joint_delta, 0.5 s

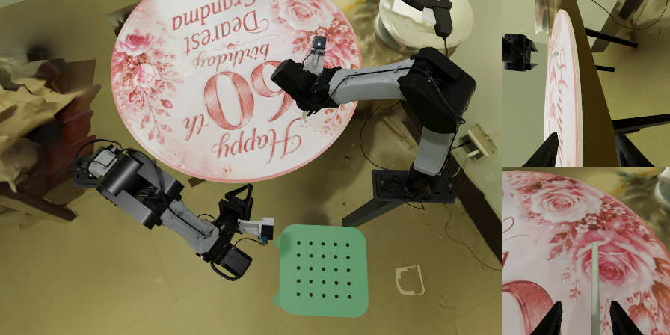R joints 61 109 61 -16 51 58, 306 -121 312, 81 -14 -57, -17 -99 0, 46. L joints -123 128 64 -34 -70 -21, -43 37 253, 81 -47 -34, -40 -3 -92, 54. Camera -259 25 1187, 30 1 -95, 5 -100 0

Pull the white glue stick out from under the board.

R512470516421531539501 L474529532331451348501
